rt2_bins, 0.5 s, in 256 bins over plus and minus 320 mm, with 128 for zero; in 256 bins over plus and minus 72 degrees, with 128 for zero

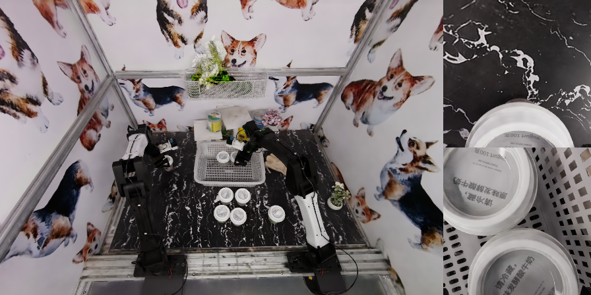R 480 -40 85, 16 43 -89, 92 -38 -1, 88. L 479 354 79, 17 -31 -94, -90 -44 -1, 82. Camera -114 58 882, 64 -1 -77, -2 -100 -1

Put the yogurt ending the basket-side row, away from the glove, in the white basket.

0 81 131 145 122 127 129 5 128 128 129 128 127 129 66
